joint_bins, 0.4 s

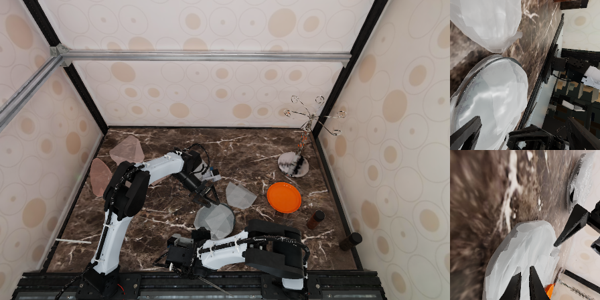R joints 82 107 54 -24 51 -15, 179 4 42, 78 2 -62, 62 0 78, 7. L joints -31 133 98 -67 61 13, 271 -30 80, -52 -70 -49, -29 -39 87, 94. Camera -114 -64 893, 63 -2 -78, 0 -100 2

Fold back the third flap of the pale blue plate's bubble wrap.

128 128 128 128 128 128 19 128 130 125 133 128 128 244
